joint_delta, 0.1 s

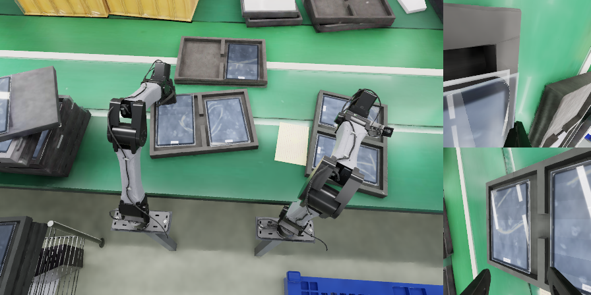R joints -29 86 69 -29 15 77, 346 -494 185, 46 -54 -71, -76 18 -63, 59. L joints -4 125 94 -23 -1 -104, 552 227 52, 58 -1 -82, 80 18 57, 0. Camera -195 -30 963, 47 2 -88, 6 -100 1

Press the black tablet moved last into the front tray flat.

R500500500500500500501 L505499501563496502500
